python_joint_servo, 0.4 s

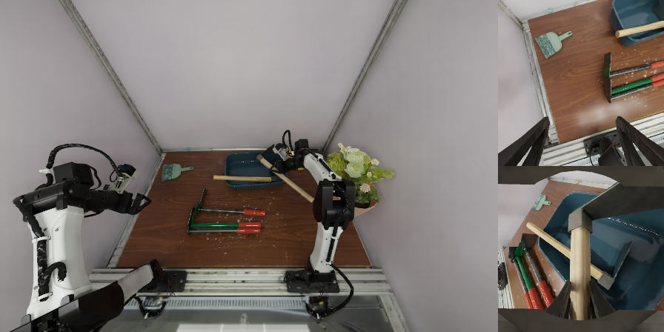R joints 1 119 100 -49 -43 -23, 478 -185 141, 28 69 -66, 60 -67 -44, 25. L joints 27 67 84 -82 21 39, 230 355 278, 50 -15 -85, -28 -96 0, 94. Camera -52 -63 798, 64 1 -77, 0 -100 -1
right.servo_j([0.018, 2.075, 1.746, -0.855, -0.753, -0.395])
right.gripper.move(0.025)
left.servo_j([0.470, 1.163, 1.465, -1.440, 0.373, 0.684])
left.gripper.move(0.094)

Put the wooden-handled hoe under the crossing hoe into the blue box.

right.servo_j([-0.005, 2.138, 1.758, -0.854, -0.772, -0.353])
right.gripper.move(0.000)
